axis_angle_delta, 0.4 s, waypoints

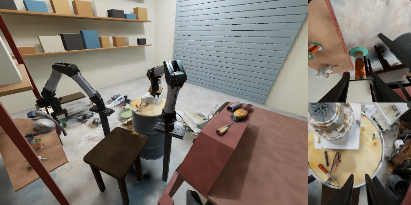R 226 -109 123, 38 6 -92, 11 -99 -1, 28. L -206 518 -32, -8 -24 -97, 89 -45 4, 51. Camera -638 -481 592, 79 36 -49, 42 -91 0

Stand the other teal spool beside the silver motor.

right position: 2.0 12.9 -1.7; rotation: -0.01 -0.77 0.63 7.9; gripper: 2.8
left position: -12.3 -3.2 -4.2; rotation: -0.87 0.49 0.02 13.3; gripper: 1.0
